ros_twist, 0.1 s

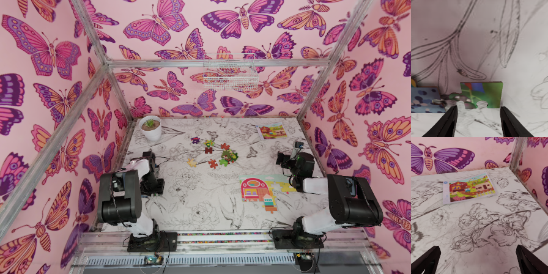R 379 -357 94, 90 -13 -42, -16 -99 -3, 92. L 208 327 17, -10 -1 -99, 0 -100 1, 53. Camera -137 90 879, 63 -1 -77, -2 -100 0

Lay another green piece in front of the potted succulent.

right_twist: {linear: {x: 0.000, y: 0.000, z: 0.000}, angular: {x: 0.00, y: 0.00, z: 0.00}}
right_gripper: {position: 0.092}
left_twist: {linear: {x: 0.000, y: 0.000, z: 0.000}, angular: {x: 0.00, y: 0.00, z: 0.00}}
left_gripper: {position: 0.053}
